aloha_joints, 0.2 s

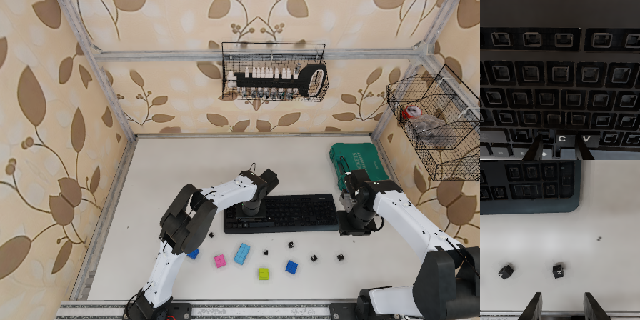R joints 6 80 57 -67 1 6, 221 -284 104, -1 0 -100, 0 -100 0, 36. L joints -43 125 94 -58 -4 -46, 310 29 26, 6 4 -100, 4 -100 -4, 27. Camera -123 52 905, 63 1 -78, 0 -100 -1
[-0.756, 2.182, 1.633, -1.004, -0.076, -0.801, 0.29, 0.104, 1.392, 0.993, -1.172, 0.009, 0.109, 0.38]

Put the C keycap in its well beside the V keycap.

[-0.758, 2.172, 1.655, -1.018, -0.055, -0.794, 0.31, 0.104, 1.392, 0.993, -1.172, 0.009, 0.109, 0.38]
